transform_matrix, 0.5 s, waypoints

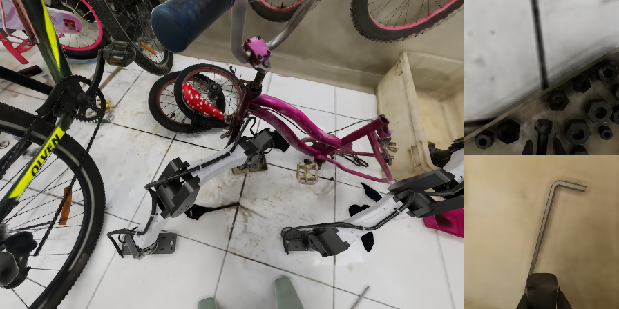R 295 -819 74, 21 -32 -92, -88 35 -32, 19. L 339 -89 25, 28 -11 -95, -42 -91 -2, 13. Camera 50 -2 715, 42 -2 -91, -2 -100 1
right matrix: -0.430 -0.877 0.215 0.295 -0.880 0.354 -0.316 -0.819 0.202 -0.325 -0.924 0.074; gripper: 0.019
left matrix: 0.866 -0.416 0.278 0.339 -0.402 -0.909 -0.110 -0.089 0.299 -0.016 -0.954 0.025; gripper: 0.013

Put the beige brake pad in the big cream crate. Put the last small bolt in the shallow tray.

right matrix: -0.404 -0.889 0.215 0.306 -0.895 0.336 -0.293 -0.820 0.188 -0.311 -0.932 0.035; gripper: 0.000
left matrix: 0.866 -0.414 0.280 0.339 -0.400 -0.910 -0.109 -0.089 0.300 -0.018 -0.954 0.025; gripper: 0.024
